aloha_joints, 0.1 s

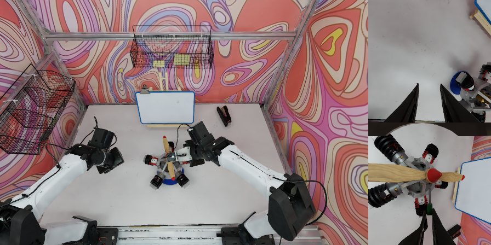R joints 36 83 63 -35 -8 -69, 291 -63 167, 37 45 -81, 85 19 49, 9. L joints -15 72 52 -48 0 -46, 272 231 127, 36 -10 -93, 45 -85 27, 37. Camera -124 -58 881, 64 0 -77, -1 -100 0
[-0.264, 1.260, 0.909, -0.833, 0.009, -0.796, 0.43, 0.624, 1.452, 1.093, -0.603, -0.148, -1.212, 0.10]

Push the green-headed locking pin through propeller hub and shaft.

[-0.264, 1.260, 0.909, -0.833, 0.009, -0.796, 0.43, 0.628, 1.456, 1.101, -0.607, -0.143, -1.207, 0.00]
